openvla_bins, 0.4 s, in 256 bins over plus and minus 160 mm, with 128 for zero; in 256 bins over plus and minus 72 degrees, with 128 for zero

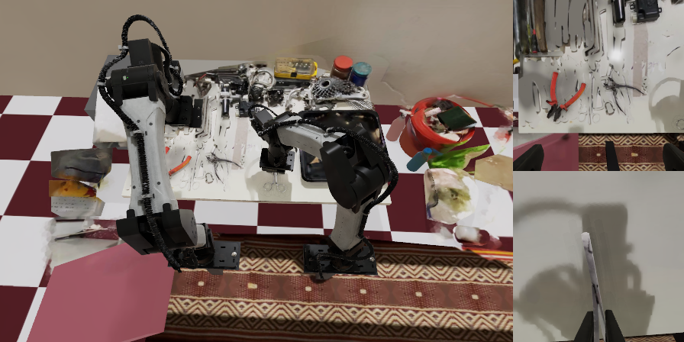R 63 4 908, 1 47 88, 99 13 -8, 10. L -193 -132 699, 3 3 100, 100 4 -4, 94. Camera 846, -2 -47 -88

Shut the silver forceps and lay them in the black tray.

153 117 121 128 127 126 0 128 128 128 128 128 128 255
